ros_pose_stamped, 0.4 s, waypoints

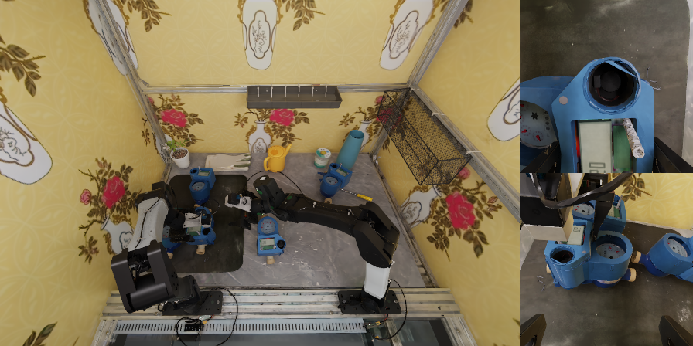R 267 169 186, 9 87 -49, 98 0 19, 88. L 222 324 127, 9 -30 -95, -100 -1 -9, 68. Camera -138 65 883, 65 1 -76, 0 -100 -1
right_pose: {position: {x: 0.2668, y: 0.1693, z: 0.1855}, orientation: {x: -0.576, y: -0.642, z: -0.411, w: 0.296}}
right_gripper: {position: 0.0875}
left_pose: {position: {x: 0.2219, y: 0.3237, z: 0.1270}, orientation: {x: 0.698, y: -0.699, z: 0.140, w: 0.072}}
left_gripper: {position: 0.0681}

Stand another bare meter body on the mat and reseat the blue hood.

right_pose: {position: {x: 0.2663, y: 0.1688, z: 0.1845}, orientation: {x: -0.580, y: -0.639, z: -0.411, w: 0.294}}
right_gripper: {position: 0.0879}
left_pose: {position: {x: 0.2199, y: 0.3237, z: 0.1170}, orientation: {x: 0.702, y: -0.697, z: 0.123, w: 0.075}}
left_gripper: {position: 0.0500}
